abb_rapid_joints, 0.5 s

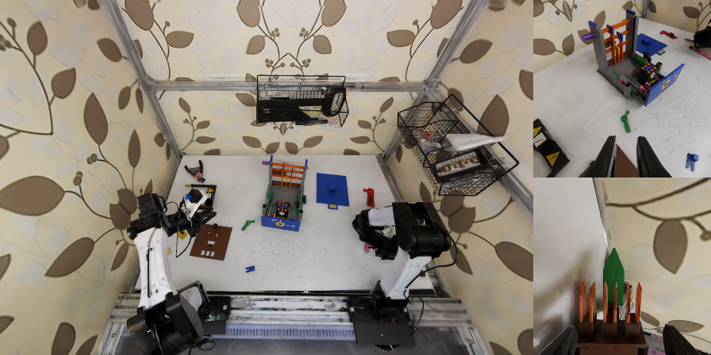R joints 1 108 44 -60 62 39, 176 -449 53, -25 -88 -40, -13 -38 92, 69. L joints 27 61 53 -60 62 65, 247 265 242, 57 -70 -43, -78 -63 0, 20. Camera -127 70 889, 63 1 -78, 1 -100 -1
T_ROB_R: MoveAbsJ [1.3,107.8,43.6,-60.4,61.8,39.0], vmax, fine, tool0;
T_ROB_R: g_MoveTo 68.6;
T_ROB_L: MoveAbsJ [26.7,60.6,53.0,-59.8,61.8,64.8], vmax, fine, tool0;
T_ROB_L: g_MoveTo 19.6;

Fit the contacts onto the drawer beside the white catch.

T_ROB_R: MoveAbsJ [-1.7,106.8,40.7,-49.7,64.3,30.8], vmax, fine, tool0;
T_ROB_R: g_MoveTo 69.8;
T_ROB_L: g_MoveTo 20.3;
